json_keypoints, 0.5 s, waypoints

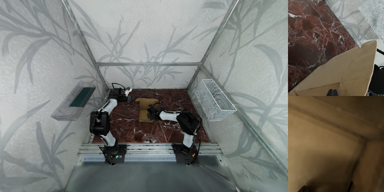R 319 -37 17, 46 14 -88, 32 -95 2, 66. L 395 134 220, 24 -92 -32, -61 -40 68, 0. Camera -116 47 878, 64 0 -77, 0 -100 -1
{"right": {"points": [263.8, -53.6, 122.4, 305.5, 3.3, 16.2, 333.1, -77.9, 18.3]}, "left": {"points": [365.9, 244.3, 257.7, 389.1, 130.4, 226.4, 401.3, 138.3, 212.7]}}

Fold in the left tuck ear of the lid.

{"right": {"points": [259.8, -57.9, 116.9, 297.3, -6.8, 6.3, 325.3, -87.9, 11.7]}, "left": {"points": [346.5, 223.7, 257.9, 369.5, 109.6, 227.1, 381.8, 117.6, 213.0]}}
